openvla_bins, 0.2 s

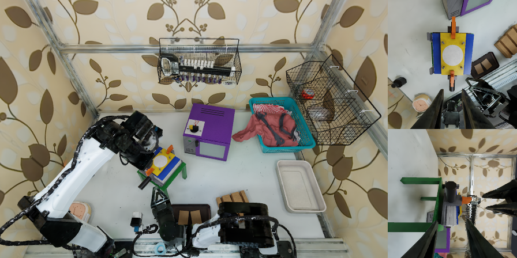R -139 239 764, -40 -71 59, -3 -63 -78, 47. L -170 121 728, 15 46 88, 83 43 -36, 30. Camera 907, -1 -63 -78

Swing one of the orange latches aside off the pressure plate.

127 127 128 128 128 127 125 128 128 128 128 128 128 82
